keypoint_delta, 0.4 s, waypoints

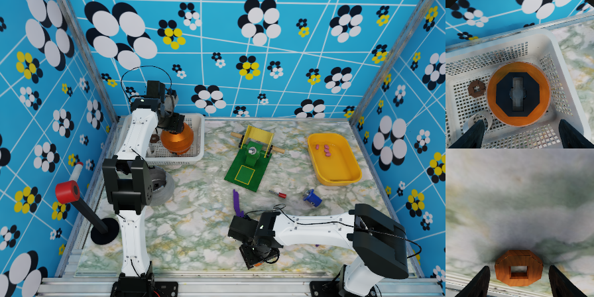R 130 861 232, 0 100 -1, 93 0 38, 65. L -184 699 675, 14 83 54, 97 0 -25, 83. Camera 876, 2 78 62, 100 -2 0

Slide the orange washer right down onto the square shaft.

R500506501499499504491501500 L500500500504500499496500502
